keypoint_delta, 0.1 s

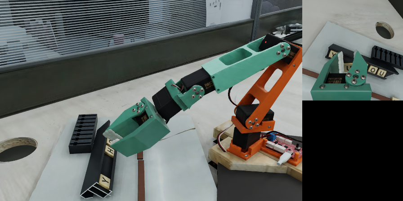R -48 220 349, -78 62 -11, -32 -24 92, 16. Camera 298, 0 42 91, 100 1 0

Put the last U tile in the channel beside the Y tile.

R500504497487482500495491490
